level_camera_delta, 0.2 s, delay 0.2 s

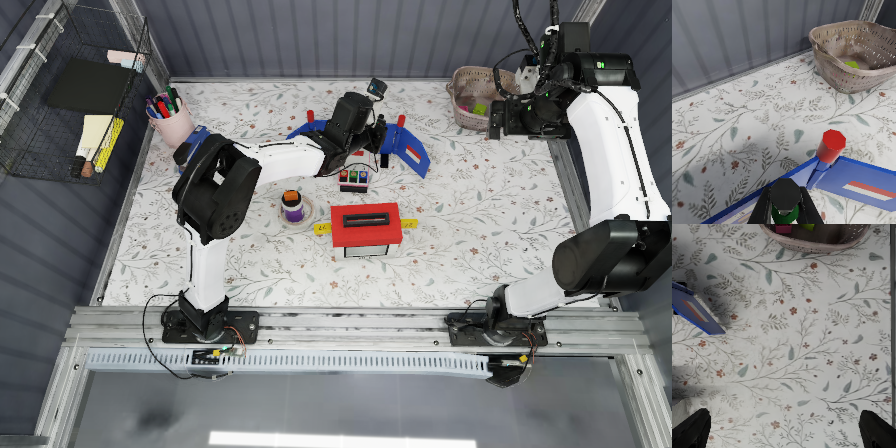R 342 587 519, 2 91 42, 100 0 -4, 90. L 92 692 644, 50 44 74, 83 0 -56, 14. Camera 840, -1 88 47, 100 1 0

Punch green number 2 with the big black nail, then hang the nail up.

R500500500500500500501 L501514500498501502486
